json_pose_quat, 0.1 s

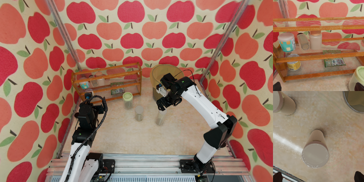R 300 -115 241, 19 10 -98, 53 -85 1, 96. L 298 314 298, 98 10 -18, 10 -99 0, 96. Camera -134 72 883, 65 0 -76, 0 -100 0
{"right": {"position": [0.300, -0.115, 0.241], "rotation": [0.023, -0.955, -0.276, -0.104], "gripper": 0.096}, "left": {"position": [0.298, 0.314, 0.298], "rotation": [0.032, -0.768, -0.041, -0.638], "gripper": 0.096}}

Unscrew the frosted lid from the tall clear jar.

{"right": {"position": [0.296, -0.113, 0.228], "rotation": [0.024, -0.956, -0.279, -0.093]}}
